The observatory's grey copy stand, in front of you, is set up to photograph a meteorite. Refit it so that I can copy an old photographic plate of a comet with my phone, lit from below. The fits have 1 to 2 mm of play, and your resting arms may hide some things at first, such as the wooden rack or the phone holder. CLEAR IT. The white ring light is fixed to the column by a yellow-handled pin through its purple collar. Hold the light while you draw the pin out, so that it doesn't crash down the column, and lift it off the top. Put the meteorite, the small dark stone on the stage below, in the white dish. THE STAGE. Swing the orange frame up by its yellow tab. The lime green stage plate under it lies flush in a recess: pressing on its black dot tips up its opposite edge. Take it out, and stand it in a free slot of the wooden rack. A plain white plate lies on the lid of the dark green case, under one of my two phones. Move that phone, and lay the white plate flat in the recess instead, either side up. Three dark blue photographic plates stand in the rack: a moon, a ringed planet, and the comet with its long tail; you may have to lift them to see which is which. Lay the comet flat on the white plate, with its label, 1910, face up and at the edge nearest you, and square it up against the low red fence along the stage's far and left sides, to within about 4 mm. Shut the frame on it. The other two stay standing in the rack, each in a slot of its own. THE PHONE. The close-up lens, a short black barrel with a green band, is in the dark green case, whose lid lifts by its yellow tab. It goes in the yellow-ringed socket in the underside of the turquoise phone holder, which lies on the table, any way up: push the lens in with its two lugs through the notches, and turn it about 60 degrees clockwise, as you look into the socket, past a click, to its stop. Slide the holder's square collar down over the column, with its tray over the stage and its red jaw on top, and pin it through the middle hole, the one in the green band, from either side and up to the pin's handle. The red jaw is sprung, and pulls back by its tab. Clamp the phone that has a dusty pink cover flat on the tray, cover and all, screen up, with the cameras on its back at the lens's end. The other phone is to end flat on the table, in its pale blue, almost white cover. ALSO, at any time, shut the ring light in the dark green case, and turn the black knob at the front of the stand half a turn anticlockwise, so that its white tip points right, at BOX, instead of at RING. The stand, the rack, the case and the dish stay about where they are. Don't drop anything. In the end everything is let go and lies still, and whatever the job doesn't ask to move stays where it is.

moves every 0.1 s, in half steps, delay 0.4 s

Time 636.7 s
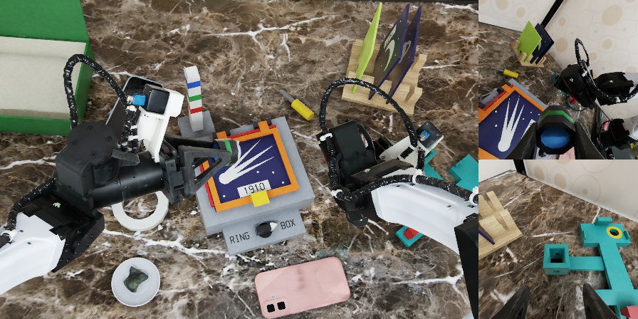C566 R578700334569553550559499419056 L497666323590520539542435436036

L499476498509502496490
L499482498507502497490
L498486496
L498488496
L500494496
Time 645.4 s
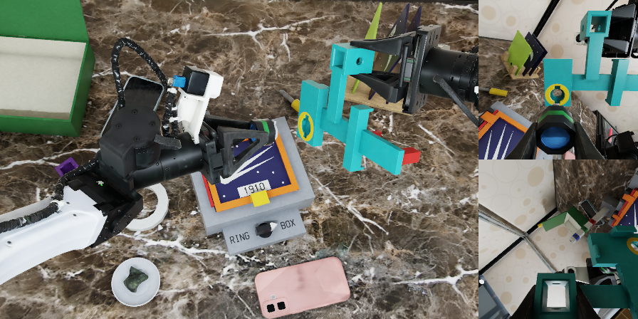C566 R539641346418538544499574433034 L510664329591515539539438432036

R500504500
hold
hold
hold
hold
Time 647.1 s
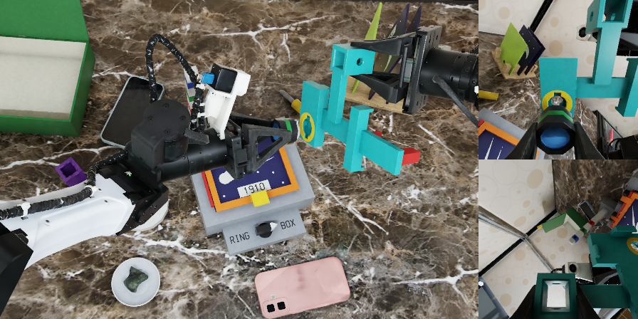C566 R539642346419539544499574433034 L519667332592516536537437432036

L502492504
L502492504
L501494502
hold
hold
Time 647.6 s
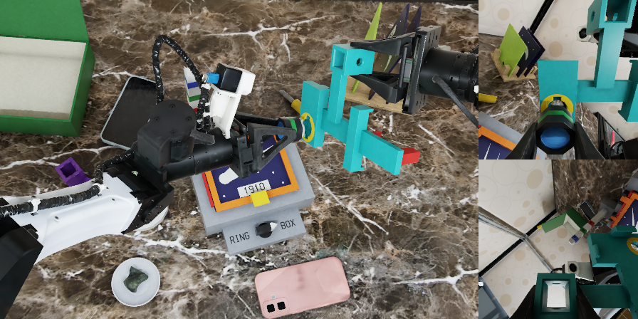C566 R539642346419539544499574432034 L521668333592515536537438431036

hold
hold
hold
L504506498
L506508499
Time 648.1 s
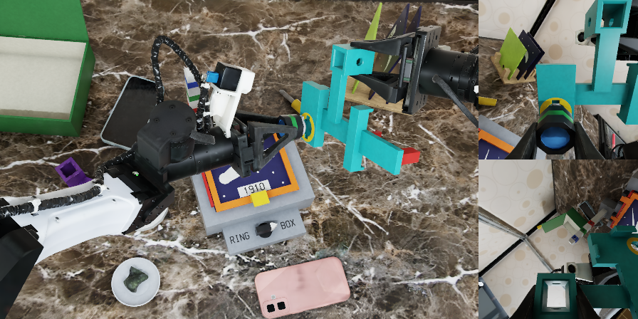C566 R539642346419539544499574432034 L521667333592514538538438431036

L506508499
L503504501
hold
L501496502
hold
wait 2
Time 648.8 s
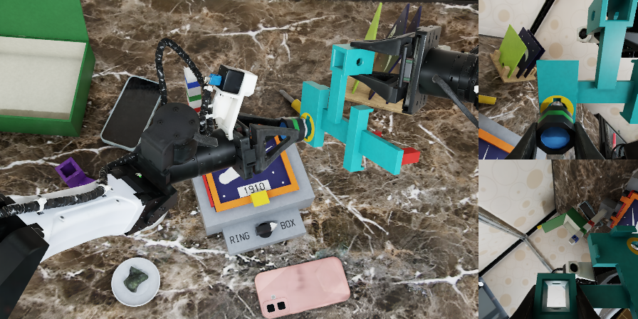C566 R539642346419539544499574432034 L522668333592514537538438431036

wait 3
L503502501
L505502502
L508504503
L510504502
L512504503
L512502503
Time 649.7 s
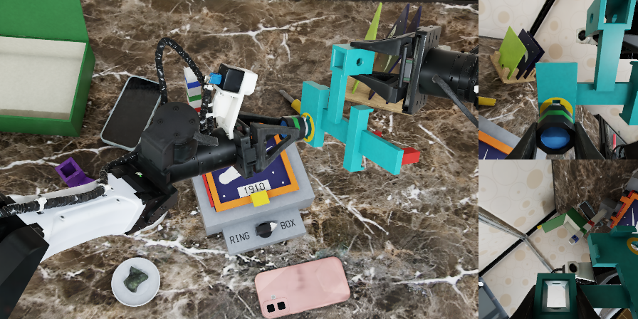C566 R539642346419539544499574432034 L522668333592514538538438431036

L513504505
L512504503
L510504502
L506502499
L504502498
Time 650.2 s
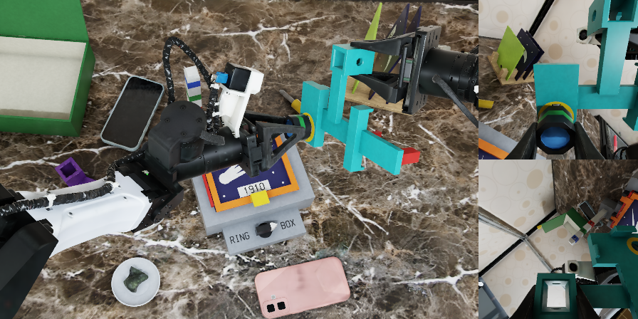C566 R539642346419539544499574432034 L524668334592514537537438431036

R496498497 L504502498
R496498497 L504502498
R496498497 L504502498
L504502498
L504502498
R496500497 L504502498
R496500497 L503502496
R496500497 L503502496
R498500496
R498500496
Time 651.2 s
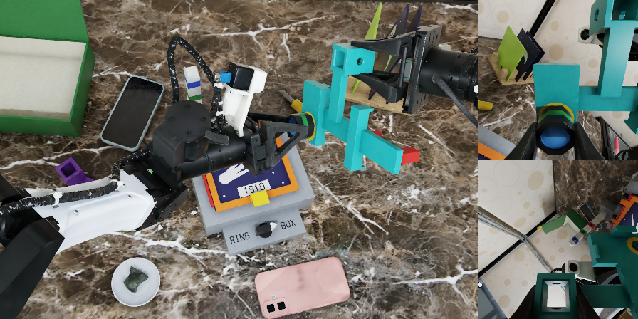C566 R539642346420540545500574433034 L525668335591514538538438431036

R498500496
R498500496
R498500496
R498500496 L501502497511504504490
R496500497 L501502497521508507490
R496500497 L501502497537512511490
R496500497 L500500496549516514490
R496500495 L500500496560518518490
R496500495 L500502496565520520490
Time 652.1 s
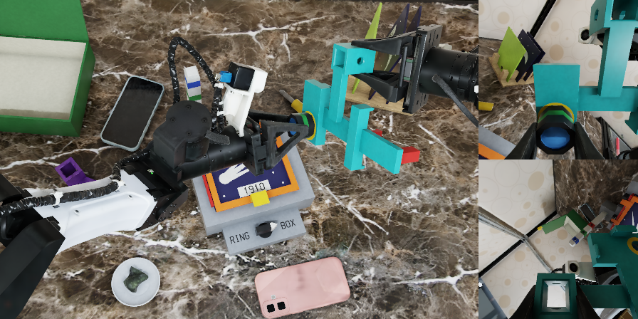C566 R539642347420540545499574433034 L525668335591513539538439430036

R496502495 L501502493571522523490
R496502495 L501502493571522523490
R496502495 L501504493572522525490
R495502494 L501504493574522524490
R493502495 L501504493574520524490
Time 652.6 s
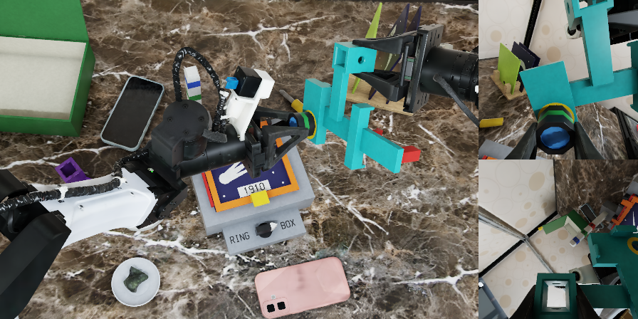C566 R540642347420539545499574433034 L526668335593510535536463414036

R493502495 L501506493574520524490
R493504495 L501506493564518522490
R494504496 L502506495554516520490
R494504496 L502506495545514516490
R494504496 L500508496540512514490
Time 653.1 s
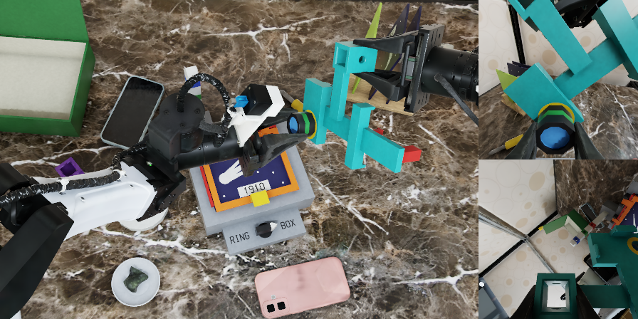C566 R540642347420539545498574433034 L526668335596509528528503404036

R496504495 L502508495529508510490
R496504495 L500506496518506509490
R496504495 L501506497510504506490
R494504496 L501506497505504506490
R494504496 L501506497504502505490
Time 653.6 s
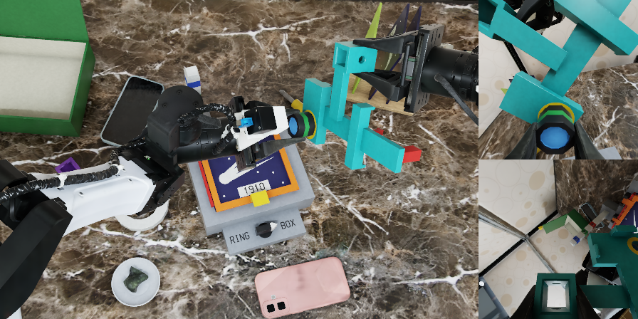C566 R540641347420539545498574433034 L526668334597509523519533407036

R496504495 L501506497504502505490
R496504495 L501506497504502505490
R494504496 L501506497504502505490
R494504496 L501506497504502505490
R496504495 L501506497504502505490
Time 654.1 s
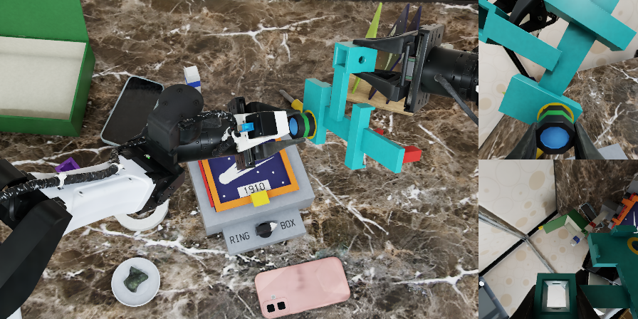C566 R540641347420539545499574433034 L526668334597510522517537409036

R496504495 L498506496504502505514
R494504496 L496504497504502505506
R494504496 L496506497504502505505
R504506503 L491508500
R510506506502504495490 L490508503497500504513
R508506507503502496490 L490508503497500504514
R508504507503502496490 L490508503497500504509
R508504507505504496490 L490508503
R508502507505502496490 L492506502
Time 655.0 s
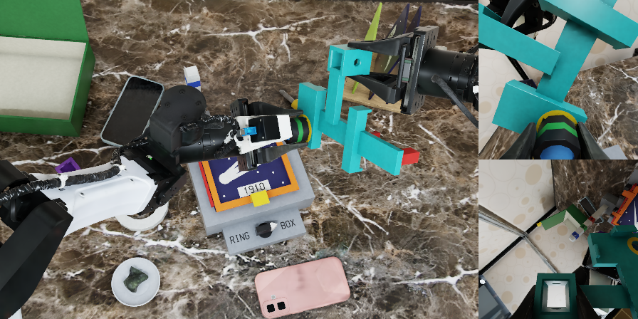C566 R538641345418538542499573432034 L527667333597509521516539409044

R508502507 L493504499
R508502507 L483500497
R505502506 L473494495
R504502505 L460488490
R504500505 L451478486
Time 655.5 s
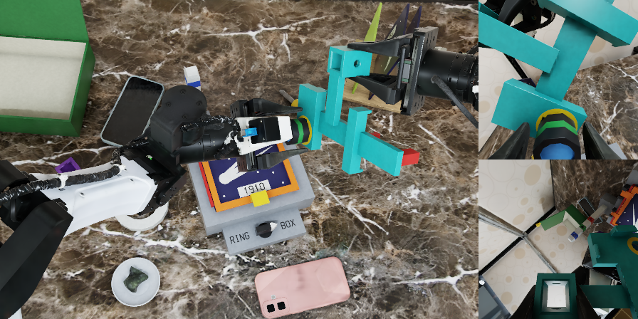C566 R538642345418538542499573431034 L527668333597511520514539409055

R504500505 L450468484
L450466484505500497500
L466476485
L481486487
L491492491
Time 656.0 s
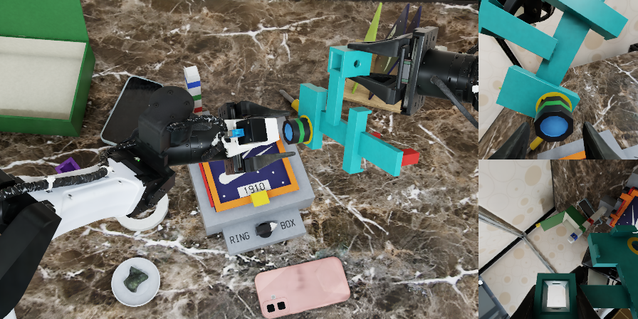C566 R538642345418539542500574432034 L521669332597513520514537408055

R500496500 L494496492
L493494495
L494492496
L496490497
L497494499
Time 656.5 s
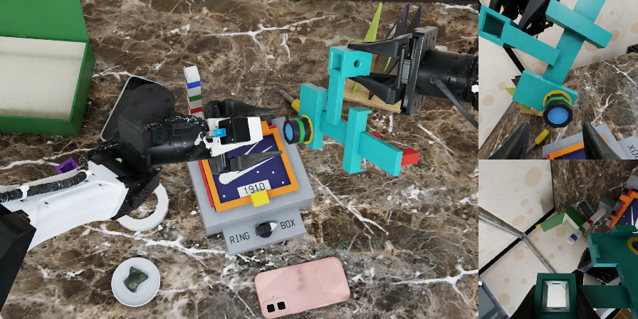C566 R538642346418539543500574432034 L517667331597512520514538409055

hold
hold
hold
hold
hold
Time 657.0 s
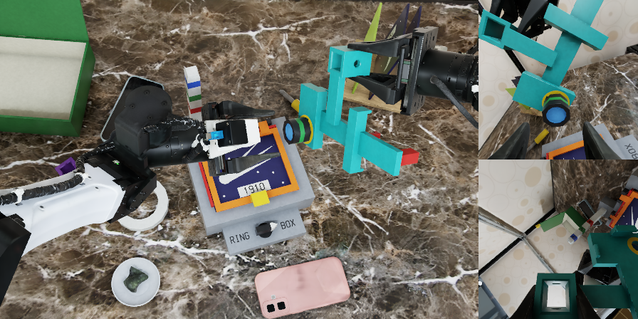C566 R538642346418539543500574432034 L516666330597512520514538409055

R500498482512492492490 L490488494511500513486
R500498467525484483490 L478478486520500528486
R499498443542474471490 L464462475530502548492
R498496423553466463490 L456456473537502562500
R494500410562460459490 L449464472540502574500
R489512408563454456490 L441488466538500584500
R485528414562452454490 L436510460533500591500
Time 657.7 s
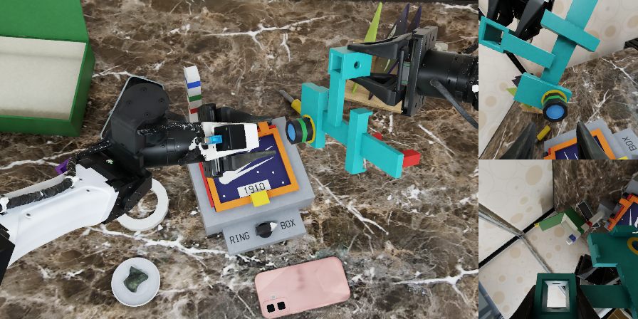C566 R538642345419540542506578437034 L514663328597517520511545411042

R480536421562450454490 L434516454532500593500
R474540424562448454490 L428508452534500594500
R473538426565448455490 L423498451536500594500
R472534429568446456490 L418490455538498593500
R472534433570446455490 L416486459539498590500
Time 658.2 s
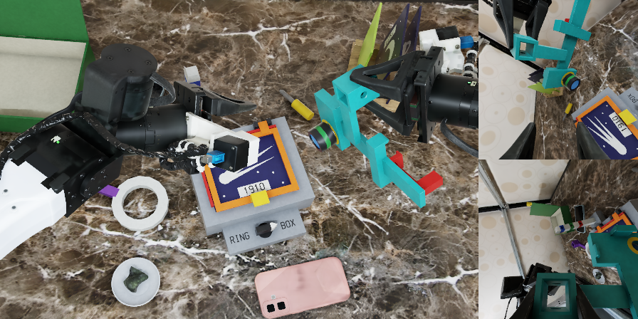C566 R538639333419543540536590476034 L506648324585543530489571430042

R470536437570446457490 L417488467536496585500
R471538441570446457490 L420488472533496577500
R471542445569444460490 L427488477529496568500
R471540449571444459490 L435486480525496561500
R471542454572442461490 L444488485523496551500
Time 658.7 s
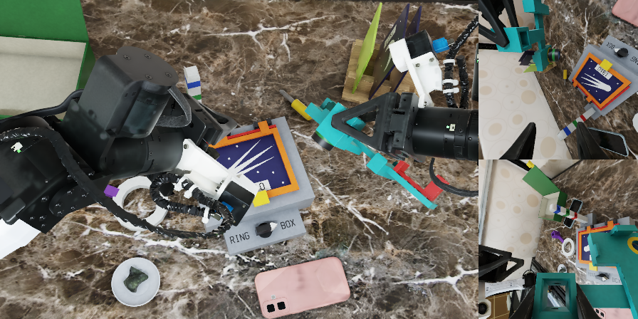C566 R533643321419549533558578526034 L497641315559568543452573451042

R469540455573442463490 L453490489519496544500
R469538459574442464490 L464498495511496532500
R468536462577442465490 L475500499506496522500
R466536467577440467490 L486500502502496514500
R466536472580440468490 L493502499501496511500
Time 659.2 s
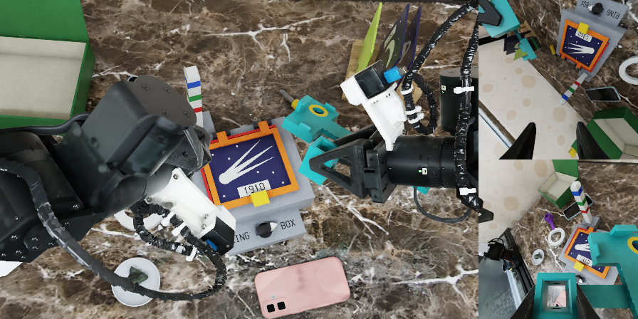C566 R526648312421555526555545571034 L488636310536575556429561464042

R466536476580440468490 L496500500502498508500
R465536479581440470490 L500502500501498506500
R463536482580438473490 L500504500
R462536485581438474490 L501504502
R459538489579436475490
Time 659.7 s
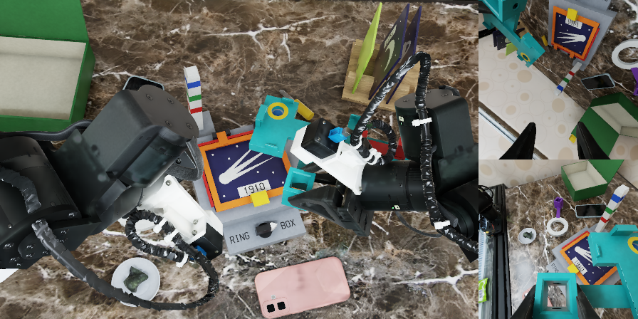C566 R519654304423561520527504596034 L484636309528575559424555466042

R454542493579436475490
R451548499576438474490
R449554505575438475490
R451552508569442478490
R452548512565446482490
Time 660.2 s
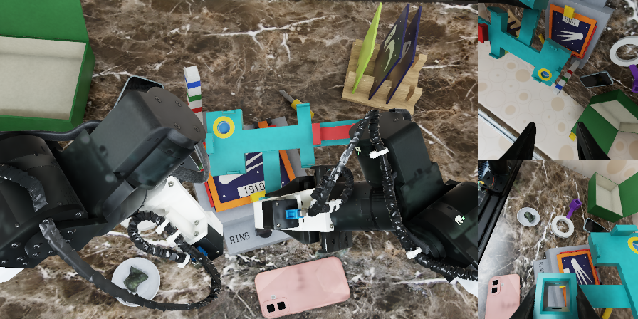C566 R511660298426565516487462592034 L484636309525576560423553465042

R458542514559454485490
R461538512554458487490
R469532510544466490490
R473528509538470491490
R483520506529480495490
